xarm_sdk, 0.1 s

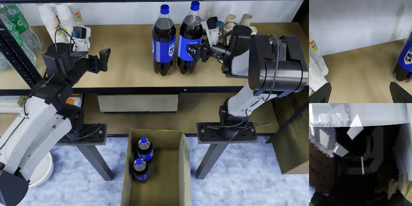R 301 -152 767, 58 80 -10, 81 -59 -4, 76. L 232 186 802, 92 -33 -20, -34 -94 -1, 91. Camera -336 -18 1331, 54 1 -84, -1 -100 -1
right.set_servo_cartesian([301.3, -151.6, 766.7, -159.6, -83.6, 33.5])
right.set_gripper_position(701)
left.set_servo_cartesian([232.1, 186.0, 802.4, -178.5, -78.5, -21.5])
left.set_gripper_position(836)

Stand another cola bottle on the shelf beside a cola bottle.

right.set_servo_cartesian([298.8, -151.3, 762.8, -159.5, -83.6, 34.1])
right.set_gripper_position(850)
left.set_servo_cartesian([232.1, 186.0, 802.6, -178.4, -78.5, -21.5])
left.set_gripper_position(850)
